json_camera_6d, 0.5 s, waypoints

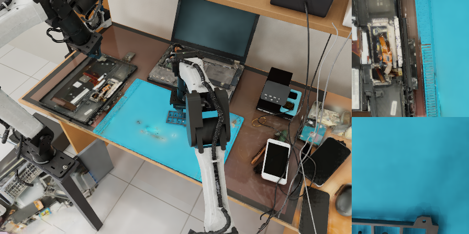R 33 -16 1000, -1 59 80, 99 9 -6, 16. L -250 -197 869, 18 33 93, 84 43 -32, 17. Camera 809, 0 -61 -79
{"right": {"position": [0.033, -0.016, 1.000], "rotation": [0.107, -0.800, 0.591, 0.994, 0.090, -0.060], "gripper": 0.016}, "left": {"position": [-0.250, -0.197, 0.869], "rotation": [0.507, -0.839, 0.199, 0.843, 0.434, -0.318], "gripper": 0.017}}

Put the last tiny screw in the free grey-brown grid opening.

{"right": {"position": [0.031, -0.046, 0.942], "rotation": [0.151, -0.804, 0.575, 0.988, 0.128, -0.081], "gripper": 0.017}, "left": {"position": [-0.250, -0.197, 0.869], "rotation": [0.507, -0.839, 0.198, 0.843, 0.433, -0.320], "gripper": 0.018}}
